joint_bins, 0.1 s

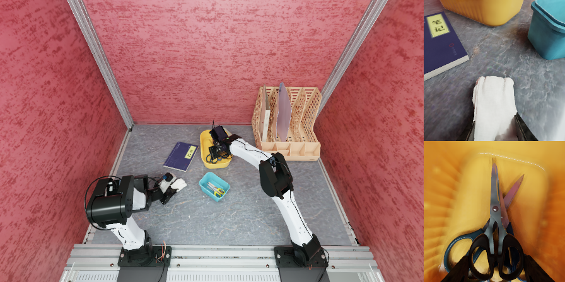R joints 35 141 119 -40 8 15, 490 14 41, 45 15 -88, 32 -95 1, 57. L joints 9 97 17 31 48 39, 294 229 14, 55 -66 -51, -76 -65 2, 37. Camera -125 58 885, 64 -1 -77, 0 -100 2

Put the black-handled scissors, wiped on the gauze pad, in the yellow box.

128 128 128 128 128 128 59 128 129 128 128 128 129 0
